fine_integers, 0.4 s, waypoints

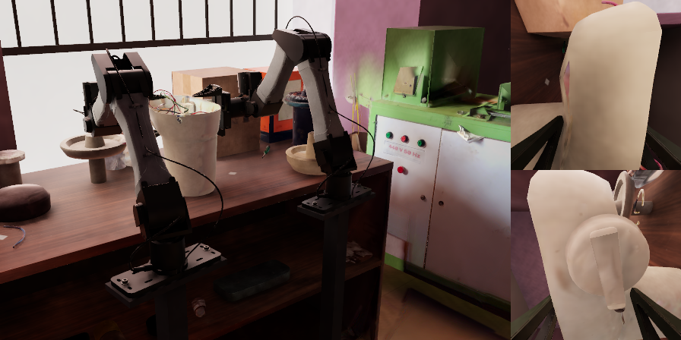R 411 -144 192, 22 98 -1, 1 -1 -100, 91. L 444 -49 197, -20 -98 -1, -1 -1 100, 91. Camera -697 708 488, 68 -66 -32, -70 -72 0
41086,-14445,19151,-15736,1674,-1782,9133,44352,-4916,19740,15736,-1673,-1487,9080

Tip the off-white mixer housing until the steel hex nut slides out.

40999,-14479,19123,-15734,1705,-1770,9220,44975,-4052,19506,15760,-1465,-1301,9184
